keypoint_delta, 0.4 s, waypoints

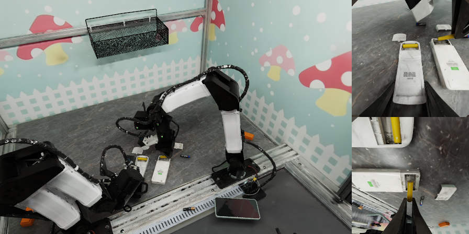R -34 710 636, 14 99 -3, 15 1 99, 9. L -166 746 537, 13 56 82, 99 1 -16, 52. Camera 759, -1 63 78, 100 1 0

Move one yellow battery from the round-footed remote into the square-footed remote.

R500498503496501510494500498 L500500500460500507539501494
